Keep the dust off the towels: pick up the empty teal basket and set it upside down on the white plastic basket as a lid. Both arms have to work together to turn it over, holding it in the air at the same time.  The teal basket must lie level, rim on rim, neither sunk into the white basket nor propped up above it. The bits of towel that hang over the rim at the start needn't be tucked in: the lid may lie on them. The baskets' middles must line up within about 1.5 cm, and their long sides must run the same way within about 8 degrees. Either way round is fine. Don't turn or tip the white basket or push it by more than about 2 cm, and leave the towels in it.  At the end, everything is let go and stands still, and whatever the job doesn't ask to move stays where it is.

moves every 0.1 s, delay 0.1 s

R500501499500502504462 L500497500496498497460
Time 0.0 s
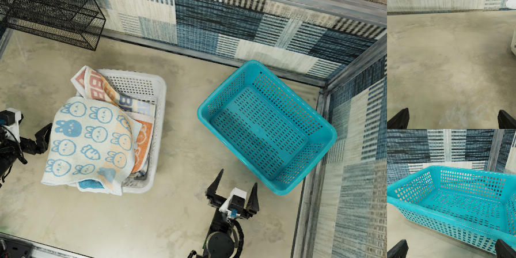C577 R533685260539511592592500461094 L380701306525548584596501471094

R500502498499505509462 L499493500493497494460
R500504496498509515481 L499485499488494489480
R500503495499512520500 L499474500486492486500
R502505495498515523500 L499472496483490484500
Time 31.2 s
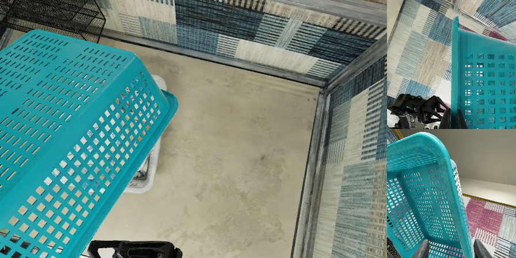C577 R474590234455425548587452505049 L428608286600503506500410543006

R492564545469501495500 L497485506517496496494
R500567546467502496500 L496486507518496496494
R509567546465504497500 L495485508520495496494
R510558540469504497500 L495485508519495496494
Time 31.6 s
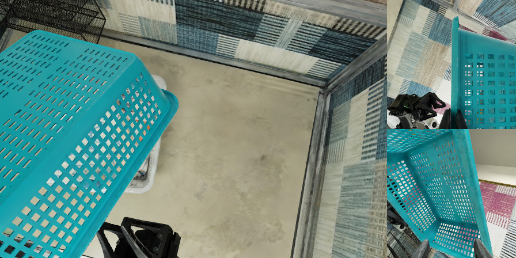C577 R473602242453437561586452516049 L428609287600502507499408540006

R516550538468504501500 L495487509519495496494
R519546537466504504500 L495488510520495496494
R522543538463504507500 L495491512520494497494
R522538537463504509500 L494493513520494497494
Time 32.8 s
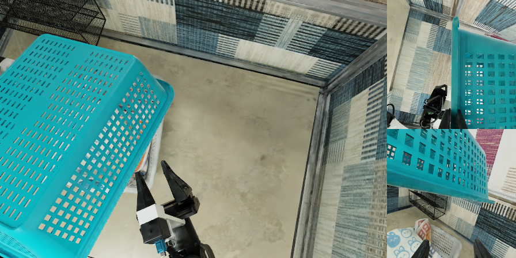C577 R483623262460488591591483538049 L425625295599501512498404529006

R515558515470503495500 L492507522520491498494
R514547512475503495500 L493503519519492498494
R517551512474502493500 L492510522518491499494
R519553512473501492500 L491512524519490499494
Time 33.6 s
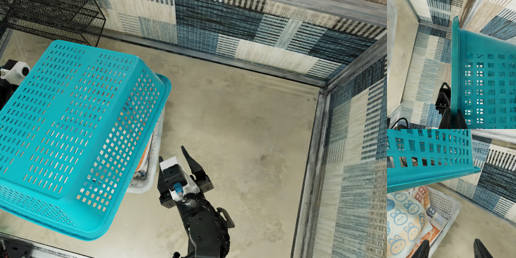C577 R491642272463526589591491540049 L422644303598502519497403523006

R511535512477496493500 L488523526519489500494
R507533509477494494500 L487524526519489501494
R504529506478493494500 L487522526520489501495
R503527500482495496500 L490506521520490500494
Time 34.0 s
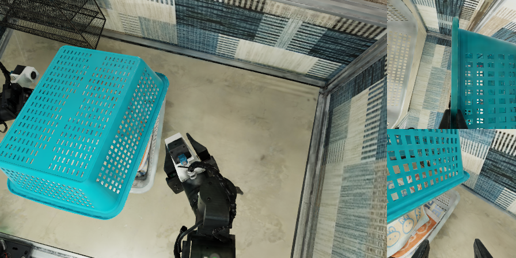C577 R493645279462538584590492544049 L419657307597504525498403523006

R504527498482494496500 L490506520520490500495
R504526497481494496500 L490505519520491501494
R505522500482494496500 L489509520520491501494
R504523498482494496500 L489510520518491501495
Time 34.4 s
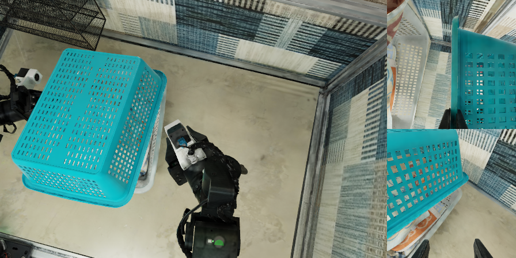C577 R493646284459547578587493549049 L417667311595505530499402519006

R503525493484495497500 L491502517517492501494
R504525491484496498500 L492496515518493501495
R504524490485497498500 L492492514518493500495
R504521492486497498500 L492493514518493500494
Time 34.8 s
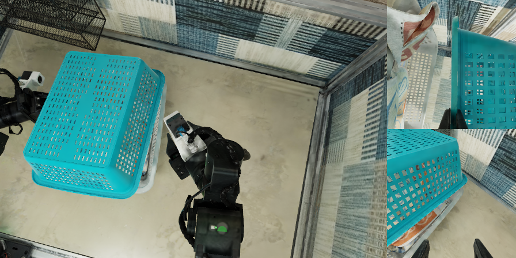C577 R494647285458552575585494552049 L416673313594506533500402518006

R504520492487497499500 L493495514516493501494
R504521491487497499500 L493494513515494501494
R504521491487497499500 L493492513516494501494
R504521491487497499500 L493493513516494501494
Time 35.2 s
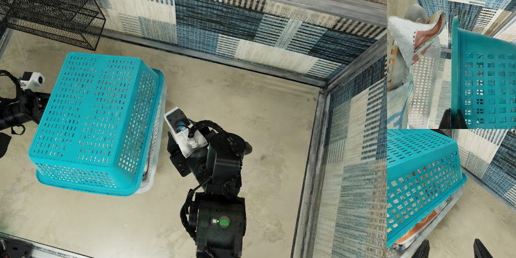C577 R494647286457554572584495554049 L415676314594506534500401516006

R504520491488497499500 L493494513515494501494
R504520489488498499500 L494491512514494500495
R503520489489498500500 L494488511514494500495
R503519489489498500500 L494486510515495500494
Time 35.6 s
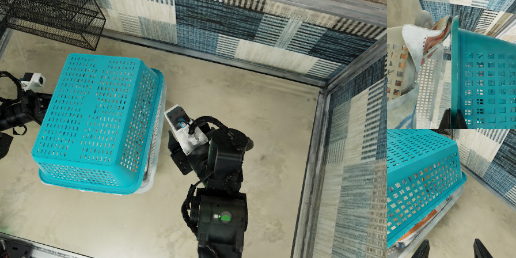C577 R494647286457556571583495555049 L415678314593506536500401516006

R503519489490498500500 L495485511515495500495
R503519489490499500500 L495485511514495500494
R503519489490499500500 L495486510514495500495
R503519489490499500500 L495486510513495500495
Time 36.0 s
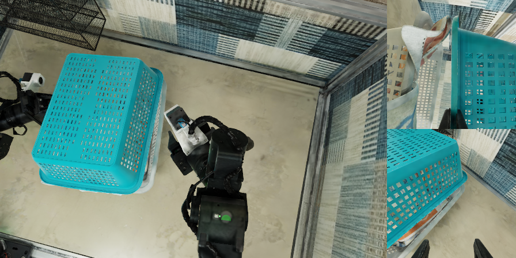C577 R494647286456556571583495555049 L414678314593505536500401515006

R503519489490499500500 L495486510513495500495
R503519489490499500500 L495486510513495500495
R503519489490499500500 L495486510513496500494
R503518490490499500500 L495486510514496500495
R501516491491499500500 L495486510514496500495
R500511493493499500500 L495486510514496500494
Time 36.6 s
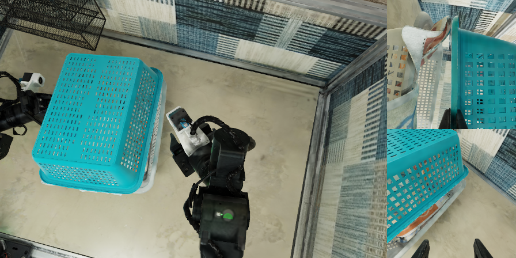C577 R495650285456560567583498556049 L414678314593505536500401515006

R499506494496499500500 L496485510513496500495
R499503495497500500500 L496485510513496500495
R499504495497500501500 L496486509512496500494
R499504495497500501500 L497486509512496500494
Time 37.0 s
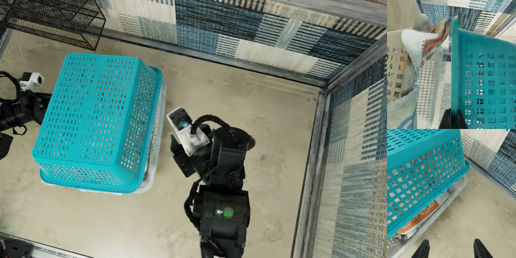C577 R495651285456560567583498556049 L414678315593505537500401513006

R499504495497500501500 L497486509512496500495
R499503495497500501500 L497486509511496500495
R499504495496500501500 L497487508511497500495
R499504495497500501500 L497487508511497500495
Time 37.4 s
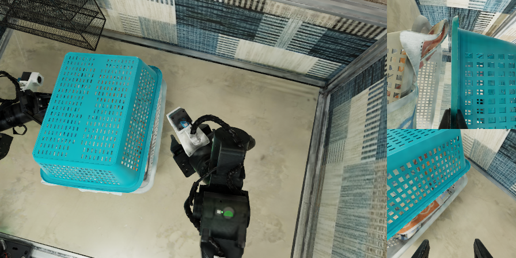C577 R495651285456560567583498556049 L414678315593505537500401512006

R499504495497500500500 L497487508511497500495
R499503495497500500500 L497487508511497500495
R500503495497500500500 L497487508511497500495
R500503495497500501500 L498488507509497500495
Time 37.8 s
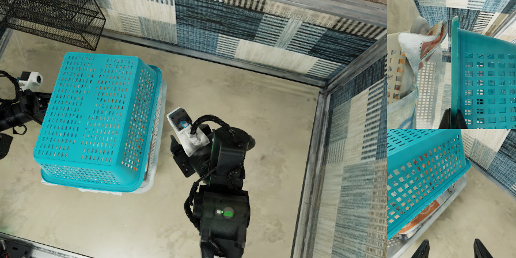C577 R495651285456560566583498556049 L414677315593504538500401510006

R500503496 L499489506507498500495
R499503496 L500491505505498500495
R499503496 L500492504504499500495
R499503496 L500492504503499499495
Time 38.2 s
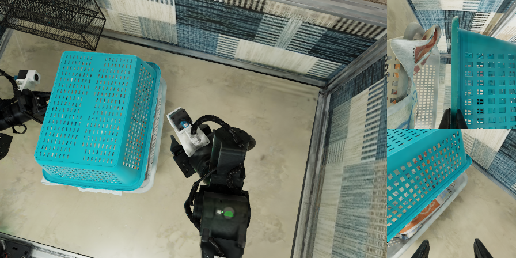C577 R495651285456560566583498556049 L413676316592503539501400506006

R499503496 L500492503503499499495
R499503496 L500493503
R499503496 L500493503
R500502497 L500494503
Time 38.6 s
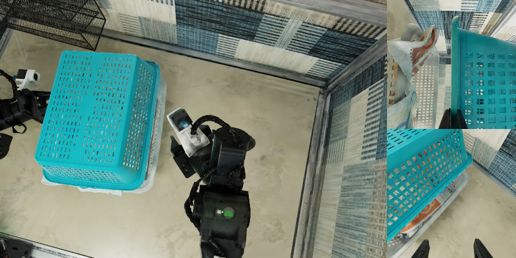C577 R495651284456561566583499556049 L413676316592502539500400504006

R500501498 L500495503
L500495503
L500495503
L500495503
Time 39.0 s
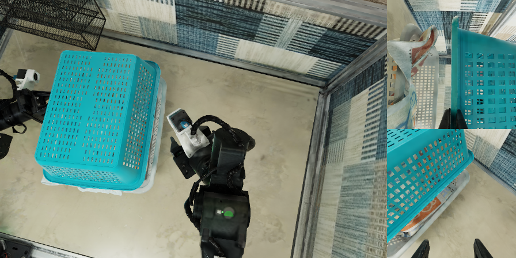C577 R495652284455562565582500557049 L413676316592502539500400504006

R493500506 L505505500501501501495
R487499512 L511516497502502502495
R476499522 L512525496501502503495
R469500529 L511530496501502503495
R472501527 L510524494501502502495
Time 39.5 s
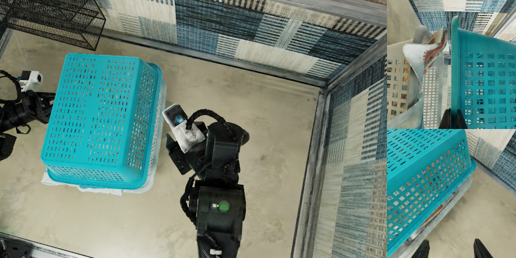C577 R491652287454562564582501558049 L414681317592504539502400504006

R476504528501503498500 L508520494502502501495
R479506529502504498500 L506517494
R476506532503504498500 L505515494
R473508533503504498500 L504514494
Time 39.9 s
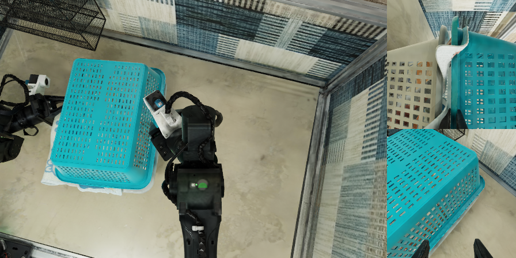C577 R482654294453563562581502559049 L415688317592504539503400504006

R473507534503504499500 L504510493
R474506534503504499500 L504512493
R474505534504504499500 L504512493
R475505532504504499500 L504512493497502501495
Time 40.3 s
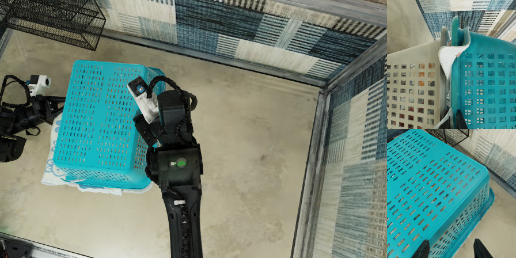C577 R471659304454564562581502559049 L415688317592502539502400499006

R482503524504503499500 L504512493496502501495
R485506520503503499500 L505512493495502501495
R488511517502504498500 L504512493495502501494
R488514518502503498500 L504512493495502501494
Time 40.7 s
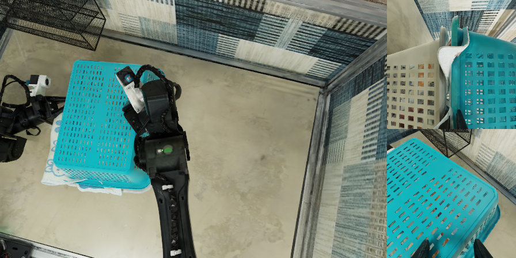C577 R467659309454562563581501558049 L415688317592502539503400498006

R488516516501503498500 L505512493495502501494
R490518513500503498500 L505512493495502501494
R490521509498502498500 L505512492495502501494
R491524506497502498500 L505512491495503501494
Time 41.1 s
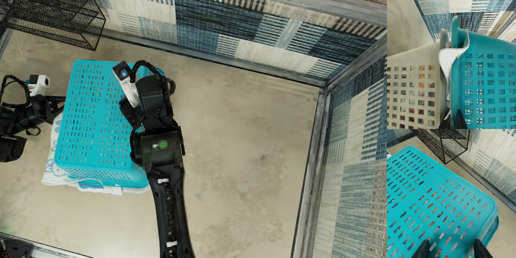C577 R465659313454560566582499557049 L415688318591502540503400499006

R491527505497501498500 L506512491495503501494
R491529504497501498500 L506512490496504501494
R491532503496501498500 L506512490495504501494
R491532501496501497500 L506512489496504501494
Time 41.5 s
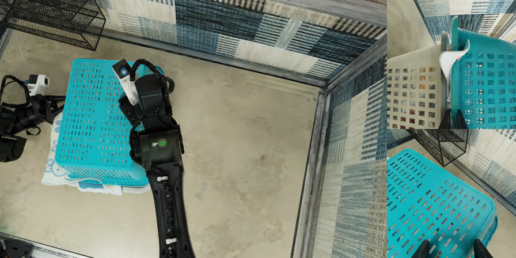C577 R464659314455558567583499556049 L415688318591502542503400499006

R491532500495501497500 L507512489496504501494
R492532499494500497500 L507512488496505501494
R492532498494500497500 L507511488496505501494
R492531498494500497500 L507511488496505501494
